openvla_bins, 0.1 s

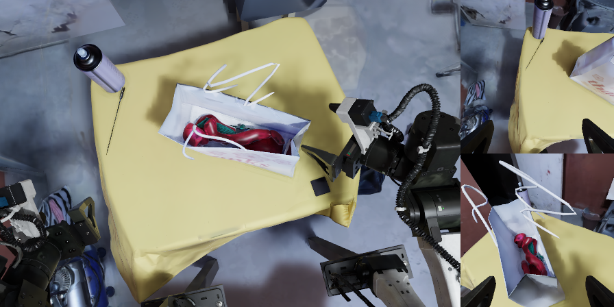R 165 -45 643, -77 -42 49, 58 -78 24, 94. L -291 101 625, -4 -52 85, 95 -28 -13, 93. Camera 928, -5 -15 -99

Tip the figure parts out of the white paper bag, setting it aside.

126 128 128 132 124 123 255 125 131 122 126 124 129 255
